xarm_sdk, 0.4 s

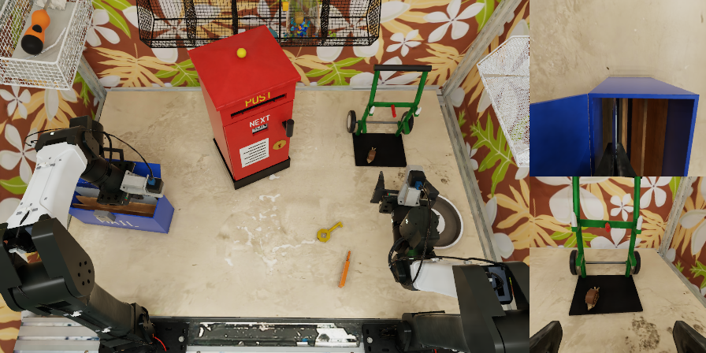R 360 -315 123, 98 -15 -15, -14 -99 8, 92. L 314 335 118, 2 -26 -96, -99 13 -6, 3. Camera -5 10 855, 45 2 -89, 1 -100 -2
right.set_servo_cartesian([359.8, -314.6, 123.3, 153.0, -80.1, 18.6])
right.set_gripper_position(850)
left.set_servo_cartesian([313.9, 335.1, 118.3, -176.7, -15.0, -98.4])
left.set_gripper_position(28)

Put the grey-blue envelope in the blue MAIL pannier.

right.set_servo_cartesian([359.8, -314.6, 123.4, 153.2, -80.1, 18.4])
left.set_servo_cartesian([312.9, 331.7, 112.2, -177.2, -16.4, -98.3])
left.set_gripper_position(0)
